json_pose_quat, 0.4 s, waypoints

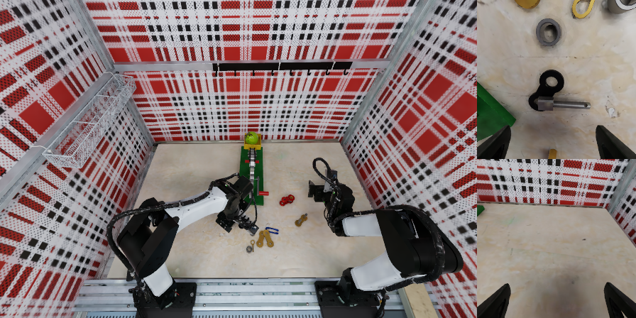R 394 -314 99, 94 -8 -34, -6 -100 7, 93. L 253 73 61, 11 -9 -99, -76 63 -14, 85. Camera -50 52 806, 64 0 -77, -1 -100 -1
{"right": {"position": [0.394, -0.314, 0.099], "rotation": [0.046, 0.819, -0.004, 0.571], "gripper": 0.093}, "left": {"position": [0.253, 0.073, 0.061], "rotation": [0.028, -0.426, 0.902, -0.064], "gripper": 0.085}}

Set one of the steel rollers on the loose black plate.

{"left": {"position": [0.248, 0.080, 0.051], "rotation": [0.025, -0.423, 0.904, -0.050], "gripper": 0.084}}
